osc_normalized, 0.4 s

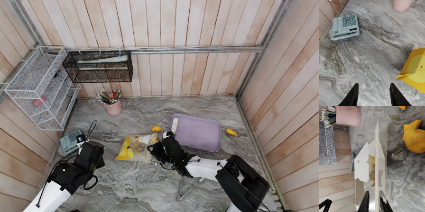R 320 28 100, 51 70 -49, -17 -48 -86, 15. L 251 274 181, 62 24 -74, 36 -93 0, 48. Camera -61 -26 894, 64 0 -77, -2 -100 -2

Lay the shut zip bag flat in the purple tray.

[0.074, -0.272, 0.007, -0.003, -0.004, -0.006, 0.78, 0.000, 0.000, 0.000, 0.000, 0.000, 0.000, -0.03]
